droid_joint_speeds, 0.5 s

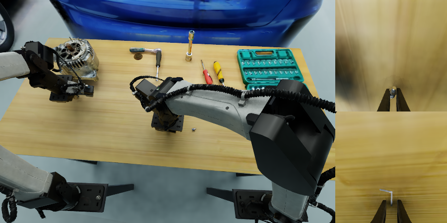R joints 53 124 89 -56 0 60, 239 11 18, -1 0 -100, -12 -99 0, 16. L joints 15 111 70 -40 2 105, 365 402 23, 16 1 -99, -99 0 -16, 9. Camera 57 -3 575, 41 3 -91, 4 -100 -2

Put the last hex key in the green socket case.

[0.00, 0.00, 0.00, 0.00, 0.00, 0.00, 0.84, 0.00, 0.00, 0.00, 0.00, 0.00, 0.00, 0.94]
